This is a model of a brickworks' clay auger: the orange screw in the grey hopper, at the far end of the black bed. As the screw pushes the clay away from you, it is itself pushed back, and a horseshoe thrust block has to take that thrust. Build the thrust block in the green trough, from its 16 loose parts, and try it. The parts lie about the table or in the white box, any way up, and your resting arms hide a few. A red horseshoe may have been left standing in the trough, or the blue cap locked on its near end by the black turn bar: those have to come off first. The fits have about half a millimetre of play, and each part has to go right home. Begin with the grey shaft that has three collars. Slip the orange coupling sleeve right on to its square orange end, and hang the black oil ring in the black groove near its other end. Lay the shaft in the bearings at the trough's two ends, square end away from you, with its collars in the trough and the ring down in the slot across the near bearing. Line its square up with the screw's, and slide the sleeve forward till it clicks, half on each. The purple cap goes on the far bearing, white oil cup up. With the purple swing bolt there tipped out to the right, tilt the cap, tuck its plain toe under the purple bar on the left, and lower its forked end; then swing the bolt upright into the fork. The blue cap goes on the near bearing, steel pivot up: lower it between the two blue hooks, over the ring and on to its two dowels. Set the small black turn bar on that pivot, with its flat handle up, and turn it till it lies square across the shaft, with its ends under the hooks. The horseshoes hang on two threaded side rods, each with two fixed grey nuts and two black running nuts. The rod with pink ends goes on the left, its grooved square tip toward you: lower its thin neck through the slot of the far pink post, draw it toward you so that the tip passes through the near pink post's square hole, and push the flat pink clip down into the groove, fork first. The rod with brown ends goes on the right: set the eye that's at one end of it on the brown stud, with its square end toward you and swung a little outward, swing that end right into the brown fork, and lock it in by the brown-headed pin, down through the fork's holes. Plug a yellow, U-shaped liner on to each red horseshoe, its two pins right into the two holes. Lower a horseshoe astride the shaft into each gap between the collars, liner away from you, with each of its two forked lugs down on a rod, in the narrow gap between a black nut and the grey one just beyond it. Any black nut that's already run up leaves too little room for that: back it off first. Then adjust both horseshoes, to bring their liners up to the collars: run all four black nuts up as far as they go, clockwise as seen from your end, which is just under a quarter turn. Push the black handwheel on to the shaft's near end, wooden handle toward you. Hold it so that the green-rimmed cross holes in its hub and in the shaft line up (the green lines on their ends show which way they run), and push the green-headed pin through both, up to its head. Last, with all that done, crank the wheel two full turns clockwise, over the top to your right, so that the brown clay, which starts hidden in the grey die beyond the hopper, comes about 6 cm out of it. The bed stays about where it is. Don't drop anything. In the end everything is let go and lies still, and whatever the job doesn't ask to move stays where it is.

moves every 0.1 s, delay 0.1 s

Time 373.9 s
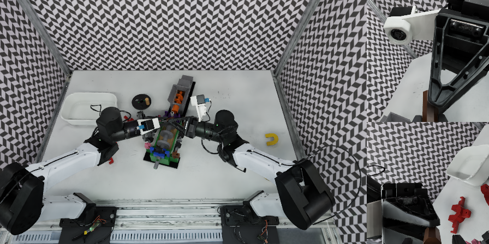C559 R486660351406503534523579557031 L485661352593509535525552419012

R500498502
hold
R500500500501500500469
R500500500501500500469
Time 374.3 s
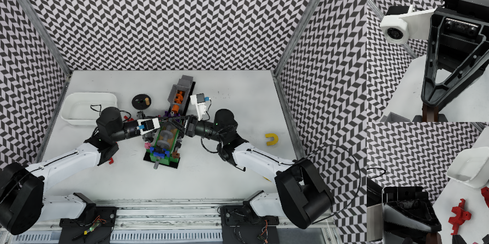C559 R486660352406503534523579557012 L485661352593509535525552419012

R500499500501500500489
R500499499500500501489
R500499500500500501489
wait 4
L500500499500500499514
L500500499500500499514
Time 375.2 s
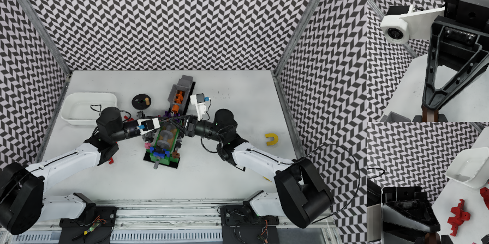C559 R486660352406503534523579557012 L485661352593509535526553419013

L500500500500500499511
R500502499
R500505499
R500505499 L500502499
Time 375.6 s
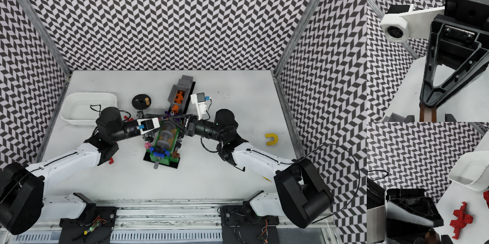C559 R486658352406501534522579558012 L485660352593508535526553419024

R500505499 L500502499
R500505499 L500503499
R500505499 L491501496
R500504499 L485499494
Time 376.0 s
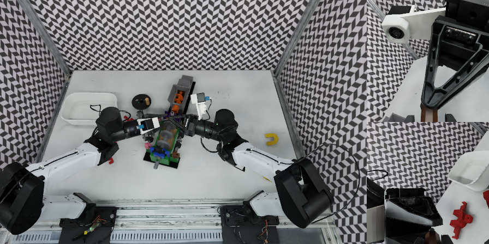C559 R486659352406502534522579557012 L485661352593508535526552419024

R500503499 L481497491500500501500
R500502499 L481494490
L487496490
L490502491
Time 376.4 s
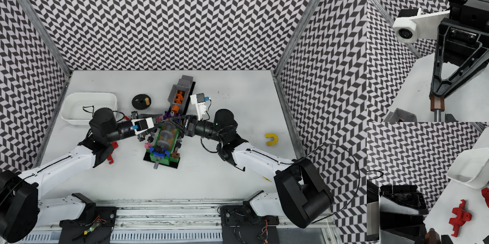C559 R486659352406503534523579556012 L480658351593506537528553420024

L491506492
L490506492
L489504491
L489503491
